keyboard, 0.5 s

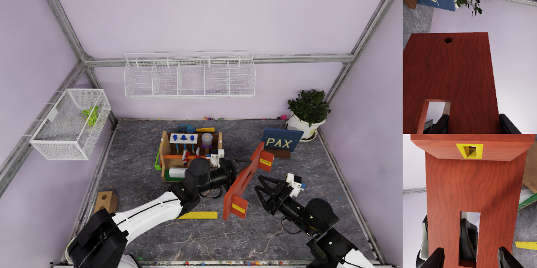R 184 634 303, -66 6 74, -3 99 -11, 53. L 142 601 347, 93 5 35, -2 -98 20, 45. Camera 872, -1 77 64, 100 2 0

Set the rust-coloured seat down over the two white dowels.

R> d1 f1 x1 L> x15
